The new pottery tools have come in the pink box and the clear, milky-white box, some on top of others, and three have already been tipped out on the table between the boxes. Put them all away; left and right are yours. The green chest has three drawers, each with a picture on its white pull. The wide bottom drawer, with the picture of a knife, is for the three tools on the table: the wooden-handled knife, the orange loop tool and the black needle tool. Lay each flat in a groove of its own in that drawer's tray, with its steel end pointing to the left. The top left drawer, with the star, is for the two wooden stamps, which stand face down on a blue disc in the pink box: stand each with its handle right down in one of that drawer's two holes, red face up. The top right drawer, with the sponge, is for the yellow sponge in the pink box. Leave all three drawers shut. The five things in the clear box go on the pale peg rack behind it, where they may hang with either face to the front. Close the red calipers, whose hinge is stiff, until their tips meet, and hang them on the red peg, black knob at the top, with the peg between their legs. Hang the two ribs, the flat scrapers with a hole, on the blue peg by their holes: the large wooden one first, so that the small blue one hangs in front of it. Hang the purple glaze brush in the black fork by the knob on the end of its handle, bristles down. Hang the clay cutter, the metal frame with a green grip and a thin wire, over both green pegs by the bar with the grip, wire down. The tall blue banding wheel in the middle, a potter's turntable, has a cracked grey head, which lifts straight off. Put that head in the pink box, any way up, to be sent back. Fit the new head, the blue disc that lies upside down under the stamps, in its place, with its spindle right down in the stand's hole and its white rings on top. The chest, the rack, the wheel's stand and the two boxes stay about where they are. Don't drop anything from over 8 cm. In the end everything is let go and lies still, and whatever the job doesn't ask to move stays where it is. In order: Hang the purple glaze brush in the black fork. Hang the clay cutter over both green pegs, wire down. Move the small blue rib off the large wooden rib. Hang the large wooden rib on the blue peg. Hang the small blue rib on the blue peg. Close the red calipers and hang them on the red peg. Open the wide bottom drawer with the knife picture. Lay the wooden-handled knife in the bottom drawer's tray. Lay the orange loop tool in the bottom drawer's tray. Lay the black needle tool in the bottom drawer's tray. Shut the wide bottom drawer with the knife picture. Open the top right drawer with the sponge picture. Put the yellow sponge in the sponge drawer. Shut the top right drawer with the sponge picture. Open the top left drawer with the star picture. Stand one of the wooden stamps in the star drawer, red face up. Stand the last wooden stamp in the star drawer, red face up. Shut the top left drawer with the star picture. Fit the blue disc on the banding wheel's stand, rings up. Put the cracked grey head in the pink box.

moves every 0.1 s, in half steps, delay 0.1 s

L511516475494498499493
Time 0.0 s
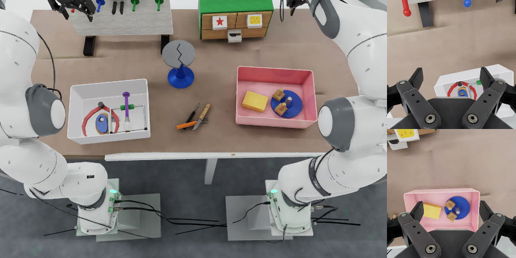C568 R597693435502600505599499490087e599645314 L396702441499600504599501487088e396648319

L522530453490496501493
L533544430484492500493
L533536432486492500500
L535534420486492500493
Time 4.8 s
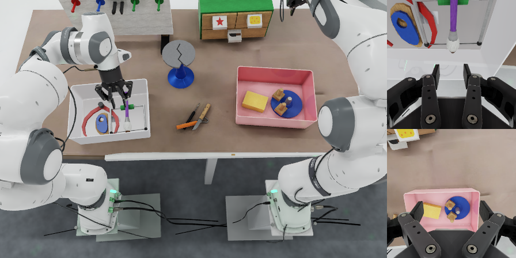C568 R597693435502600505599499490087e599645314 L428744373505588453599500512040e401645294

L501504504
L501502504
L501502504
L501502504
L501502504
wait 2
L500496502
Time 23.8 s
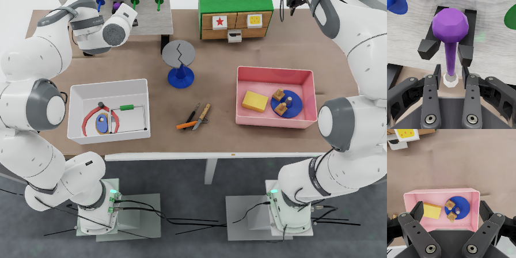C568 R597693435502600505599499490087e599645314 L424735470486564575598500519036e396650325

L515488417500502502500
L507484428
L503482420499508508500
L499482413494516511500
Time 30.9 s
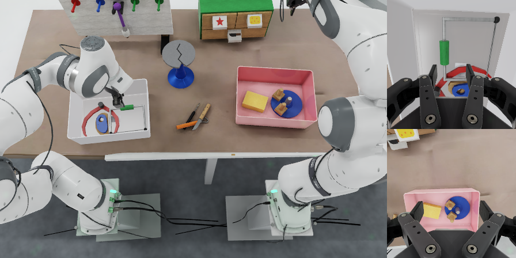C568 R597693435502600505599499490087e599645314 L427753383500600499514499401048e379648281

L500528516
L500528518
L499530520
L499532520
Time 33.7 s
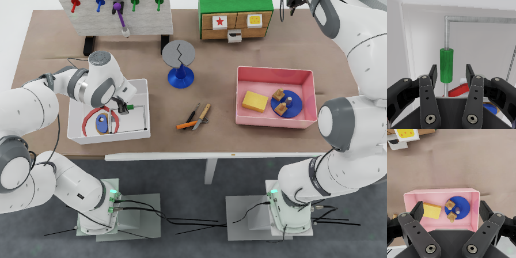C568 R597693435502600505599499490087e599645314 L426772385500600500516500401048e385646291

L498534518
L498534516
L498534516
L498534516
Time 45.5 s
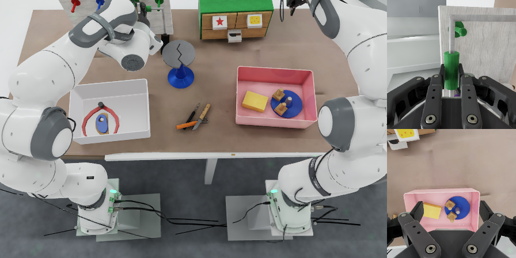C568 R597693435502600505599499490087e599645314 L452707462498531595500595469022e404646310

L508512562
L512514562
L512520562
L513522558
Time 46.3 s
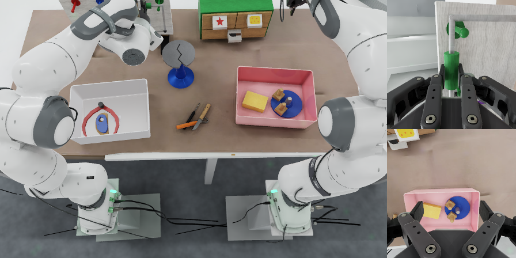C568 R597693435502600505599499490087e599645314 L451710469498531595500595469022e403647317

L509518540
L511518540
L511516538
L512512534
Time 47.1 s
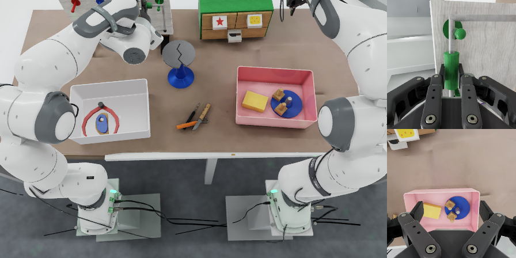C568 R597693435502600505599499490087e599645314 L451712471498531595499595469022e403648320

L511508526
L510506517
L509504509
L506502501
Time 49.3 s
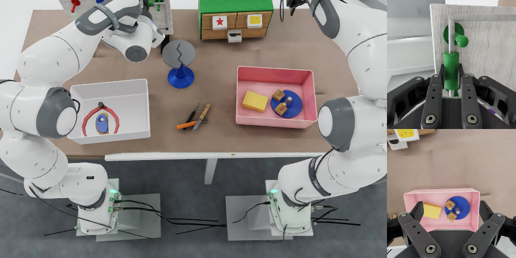C568 R597693435502600505599499490087e599645314 L453713474498531595500595469022e403649323

L498502502500500498520
L498502502500502498520
L498500502500500500512
L499494504
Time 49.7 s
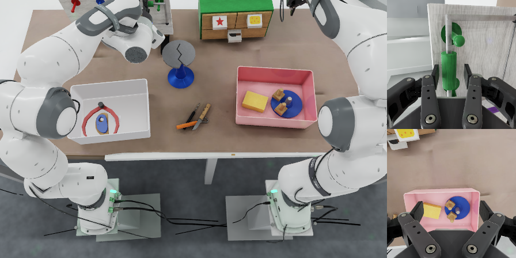C568 R597693435502600505599499490087e599645314 L453714474498531595500595469042e403649323

L499492504
L499492504
L501492504
L501494504
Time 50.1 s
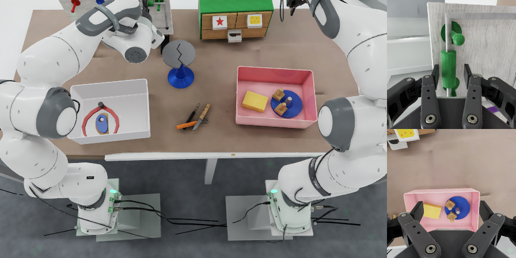C568 R597693435502600505599499490087e599645314 L452713474498531595500595469042e403649323

L503496504
L503498504
L501500504
L502502502
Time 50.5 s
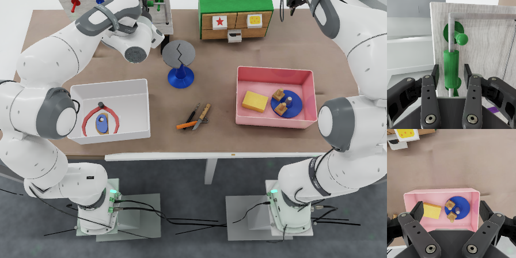C568 R597693435502600505599499490087e599645314 L452712474498530595500595470042e403649323

L502502502
L502504502
L502504502
L502504502
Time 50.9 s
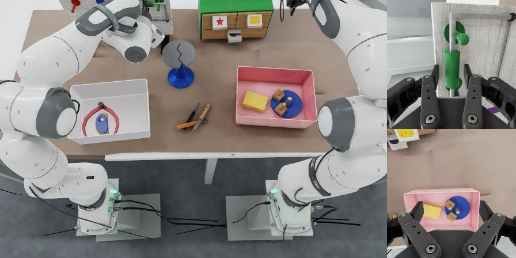C568 R597693435502600505599499490087e599645314 L452712474498530595500595470042e403649323

L502504502
L502504502
L502504502
L502504502
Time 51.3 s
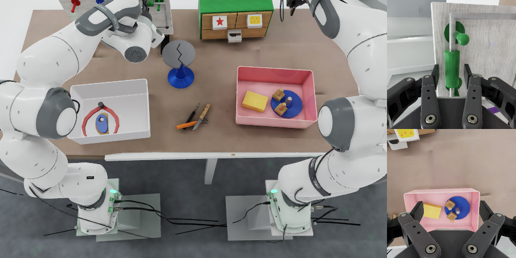C568 R597693435502600505599499490087e599645314 L452712474498530595501595470042e403649323

L502504502
L502504502
L502504502
L502502502
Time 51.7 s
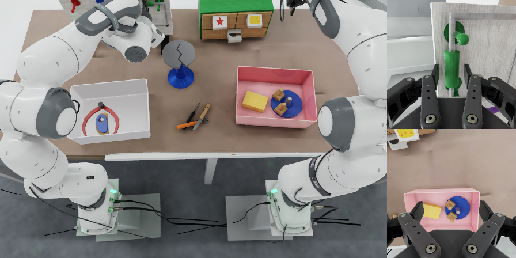C568 R597693435502600505599499490087e599645314 L452712474498530595500595470042e403649323

hold
hold
hold
hold
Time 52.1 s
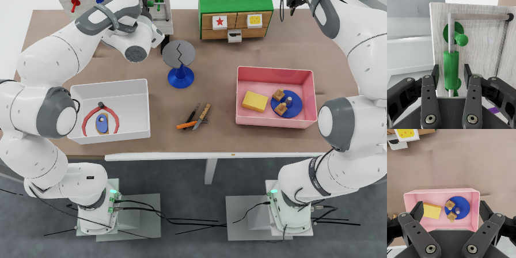C568 R597693435502600505599499490087e599645314 L452713474498531595500595469042e403649323

hold
hold
hold
hold
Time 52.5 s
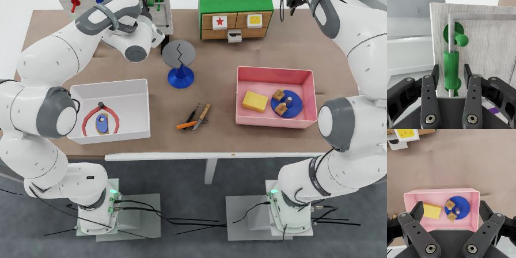C568 R597693435502600505599499490087e599645314 L452713474498531595500595469042e403649323

hold
hold
L500492470
L500482441
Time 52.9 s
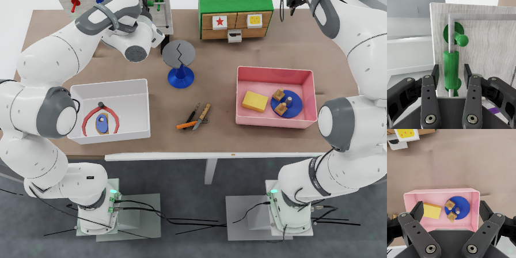C568 R597693435502600505599499490087e599645314 L453713474499531595501595469042e403649322

L499472415
L493472414
L479472398498492500500
L468480389493484495500
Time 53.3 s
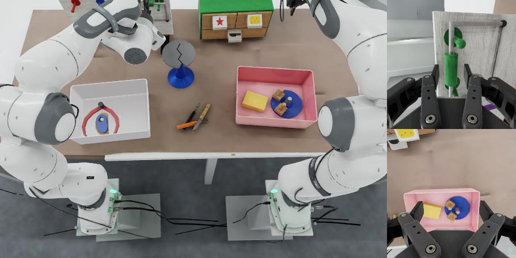C568 R597693435502600505599499490087e599645314 L455711468500532595501595468042e404648318

L467486401492484497500
L455496401489478494500
L445506400483470492500
L435516397477462489500
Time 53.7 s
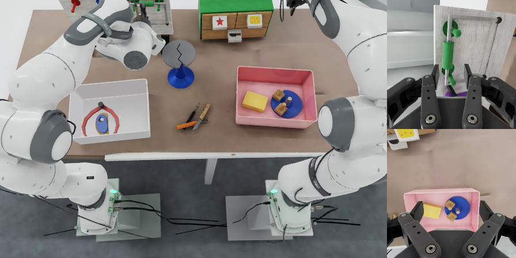C568 R597693435502600505599499490087e599645314 L452709458495539592509592462042e404646307

L429518394475458489500
L426520391475454489500
L424520389476454487500
L422522389474454486500
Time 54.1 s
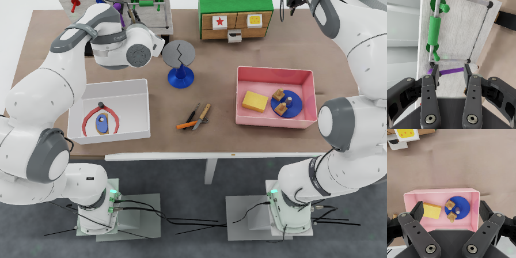C568 R597693435502600505599499490087e599645314 L445712447482553583525584452042e404645296

L422522391474456486500
L422522391472456486500
L423522393472456486500
L427522394472456486500
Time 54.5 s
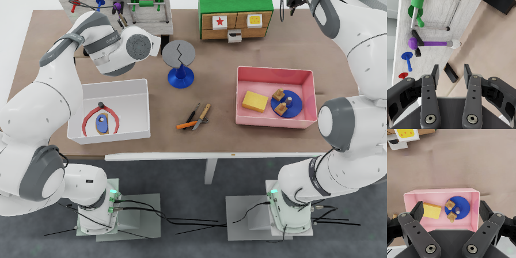C568 R597693435502600505599499490087e599645314 L437715434471567568544573447042e403645288

L429524394472456486500
L433526394472456486500
L435526395472456486500
L437528397472456486500
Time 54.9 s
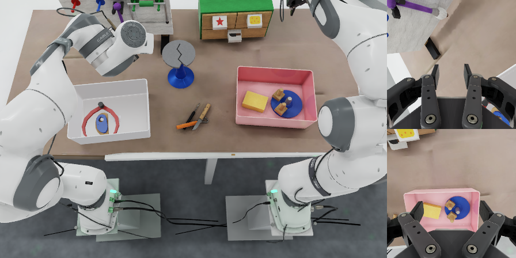C568 R597693435502600505599499490087e599645314 L429719422465580549561559448042e401646284

L439526399472456484500
L443528400472456484500
L447528400472456484500
L451530401472454484507
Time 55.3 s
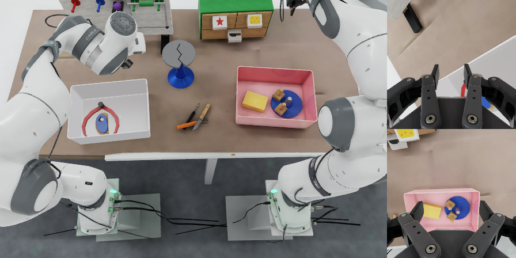C568 R597693435502600505599499490087e599645314 L422724410465589528576545453042e400646282

L453532401472454484507
L453534401472452486510
L455536401472450486500
L455538399472450486505
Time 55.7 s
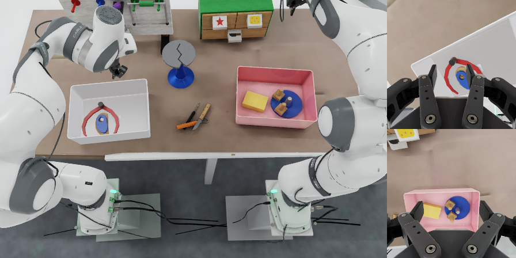C568 R597693435502600505599499490087e599645314 L417729399471595507588530463051e399646281

L453542399472448486500
L451546399470448486505
L451548397469448488500
L453550397469450488506
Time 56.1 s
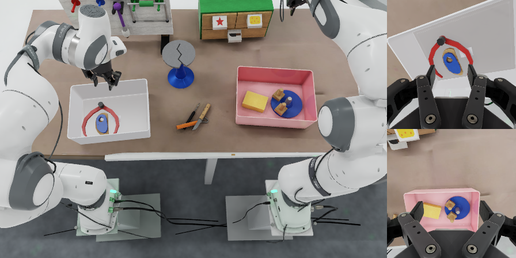C568 R597693435502600505599499490087e599645314 L412735387481597487597516480055e398646282

L457550396469450488500
L467536417477462493500
L470532421478464495500
L474528424478466495500
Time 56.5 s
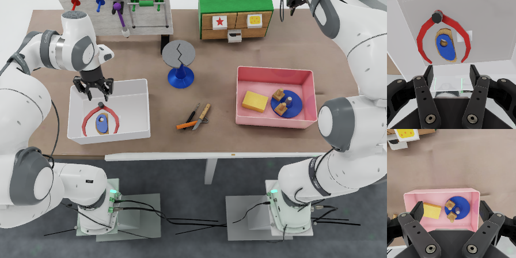C568 R597693435502600505599499490087e599645314 L408741378494595471600505496060e397646282

L476528424478466495500
L478522437482472500500
L480520441484474500505
L483518443486476500505
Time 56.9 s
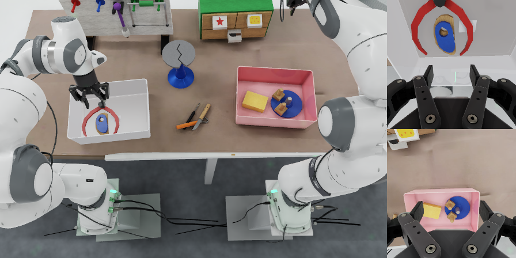C568 R597693435502600505599499490087e599645314 L405744372502593463600501507060e396646282

L485516446486478500505
L485516448486480502500
L486514450486480502500
L488514450486480502500
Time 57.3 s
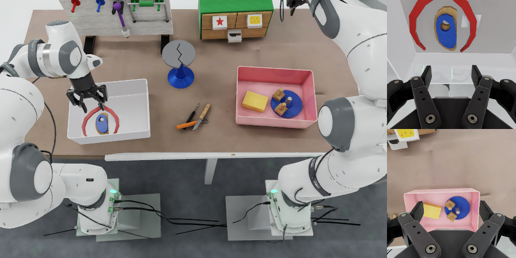C568 R597693435502600505599499490087e599645314 L404746368507591460599498513065e396646282

L488514452488482502500
L488514454488482502500
L491510459490484503500
L493508463489488505500
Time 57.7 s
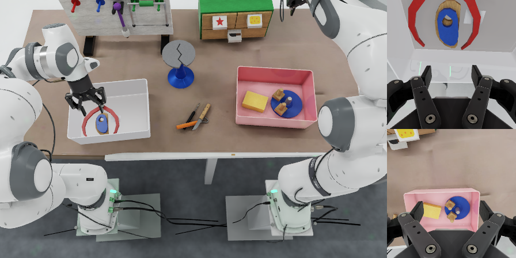C568 R597693435502600505599499490087e599645314 L403747366511590457598497518065e396646282

L495504465491490505500
L496504467491490505500
L496504467491490505500
L494504469493490507500
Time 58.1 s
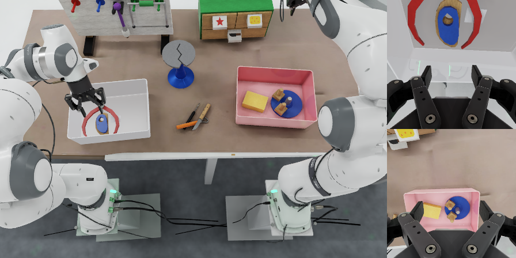C568 R597693435502600505599499490087e599645314 L403748365512589456598497519065e396646282

L495504473495492505500
L494502481497496504500
L496498487
L495496493
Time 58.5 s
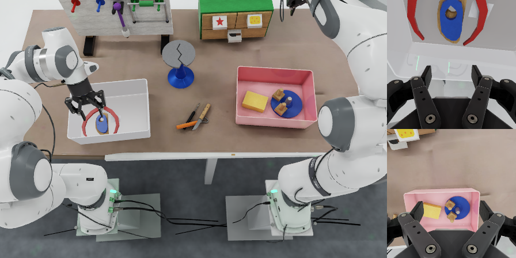C568 R597693435502600505599499490087e599645314 L403749362512588454597499523065e396646282

L494496497
L496496497
L496498499
L496500499
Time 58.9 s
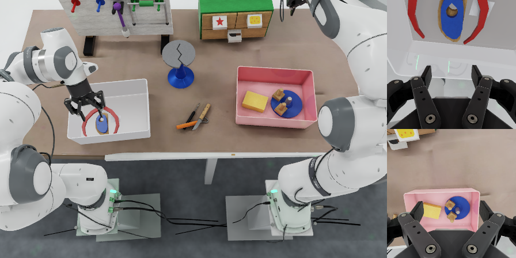C568 R597693435502600505599499490087e599645314 L402748361512588454597499523065e396646280

L496502501
L496502501
L496502501
L496502501
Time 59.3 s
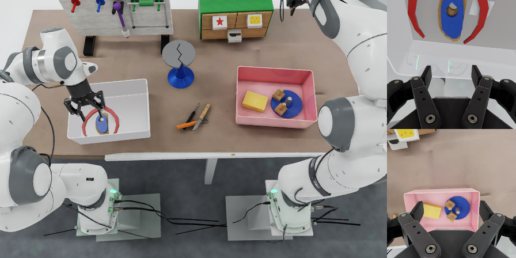C568 R597693435502600505599499490087e599645314 L402748361512588455597499523065e396646280

L496502501
L496502501
hold
hold
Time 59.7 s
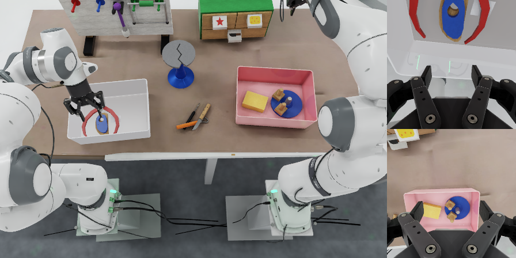C568 R597693435502600505599499490087e599645314 L402748361511588455597499523065e396646280

hold
hold
hold
hold
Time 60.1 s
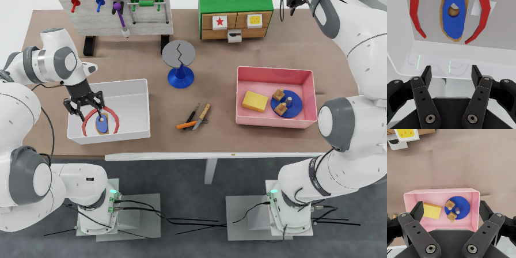C568 R597693435502600505599499490087e599645314 L402748361511588455597500523065e396646280

hold
hold
hold
hold
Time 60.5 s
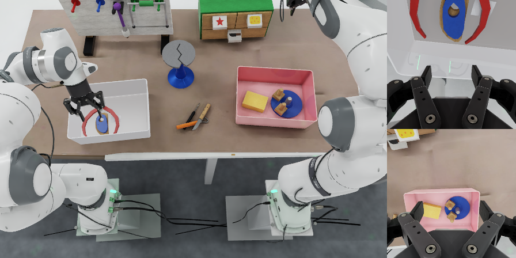C568 R597693435502600505599499490087e599645314 L402748361511588455597500523065e396646280

hold
hold
hold
hold
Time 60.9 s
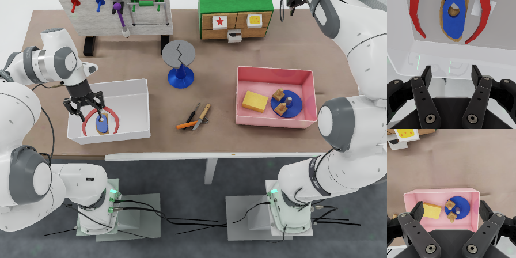C568 R597693435502600505599499490087e599645314 L402748361511588454597500523065e396646280

hold
hold
hold
hold
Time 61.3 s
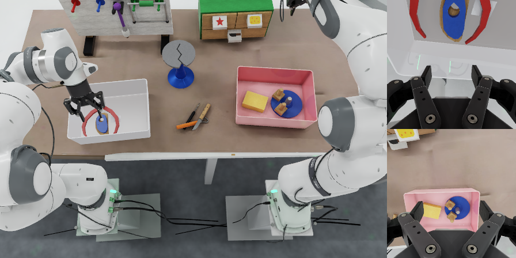C568 R597693435502600505599499490087e599645314 L402748361511588454597500523065e396646280

hold
hold
hold
hold
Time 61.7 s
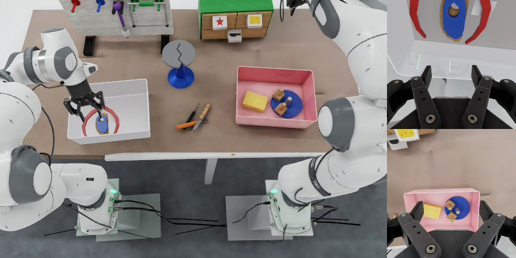C568 R597693435502600505599499490087e599645314 L402748361511588454597500523065e396646280

hold
hold
hold
hold
